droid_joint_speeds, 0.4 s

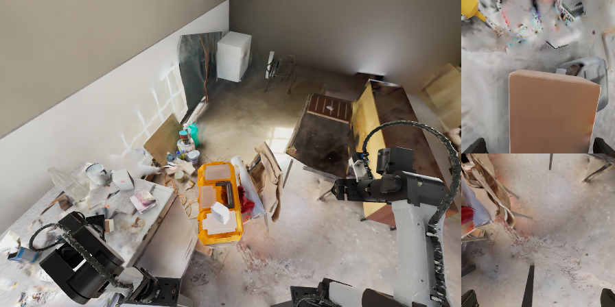R joints -13 77 98 -83 -6 -12, 278 -356 318, 48 -1 -88, 1 -100 1, 93. L joints 59 85 34 -4 8 -53, 195 588 44, 41 42 -81, 82 21 53, 80. Camera -59 24 865, 66 3 -75, 5 -100 1

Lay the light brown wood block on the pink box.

[0.00, 0.00, 0.00, 0.00, 0.00, 0.00, 0.00, 0.00, 0.06, 0.01, 0.05, 0.01, 0.00, 0.27]
